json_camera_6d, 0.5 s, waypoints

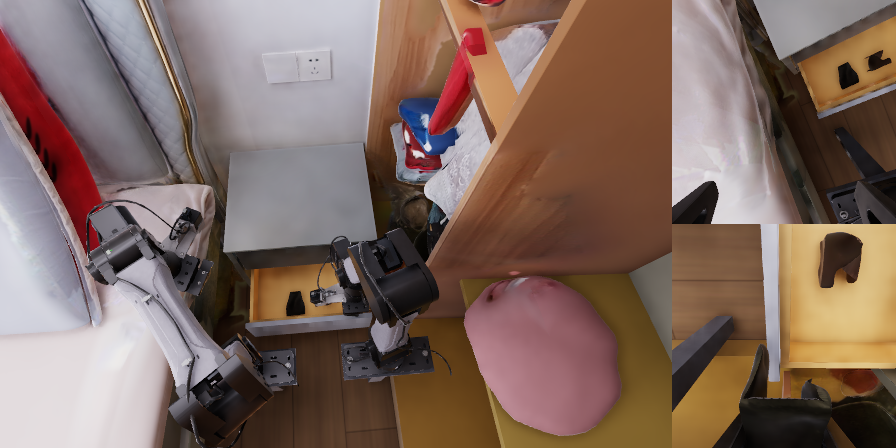R 50 216 994, 2 48 88, -9 -87 48, 44. L -312 91 745, -2 16 99, 94 35 -4, 91. Camera 903, -2 -47 -88
{"right": {"position": [0.050, 0.216, 0.994], "rotation": [-0.996, 0.086, -0.024, -0.087, -0.874, 0.479], "gripper": 0.044}, "left": {"position": [-0.312, 0.091, 0.745], "rotation": [0.347, -0.925, 0.152, 0.938, 0.345, -0.040], "gripper": 0.091}}

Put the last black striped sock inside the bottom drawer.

{"right": {"position": [0.040, 0.181, 1.035], "rotation": [-0.996, 0.081, -0.023, -0.084, -0.929, 0.360], "gripper": 0.000}, "left": {"position": [-0.312, 0.091, 0.745], "rotation": [0.355, -0.924, 0.144, 0.935, 0.354, -0.039], "gripper": 0.092}}
